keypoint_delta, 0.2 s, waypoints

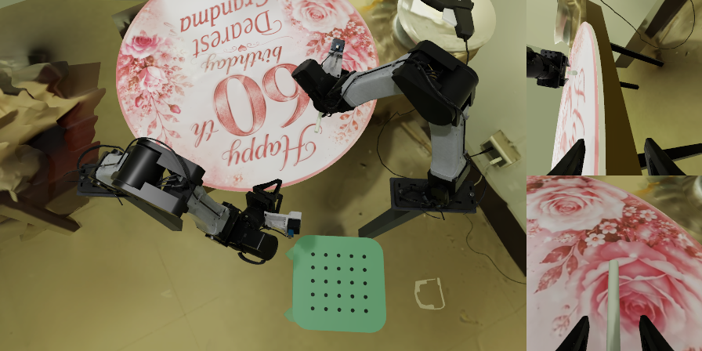R 194 925 597, 22 54 81, 97 -2 -25, 46. L 42 951 255, 58 35 74, 7 88 -47, 53. Camera 1187, 0 95 30, 100 0 0

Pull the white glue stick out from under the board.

R499497501496500502505500499 L489500514479484532483465510
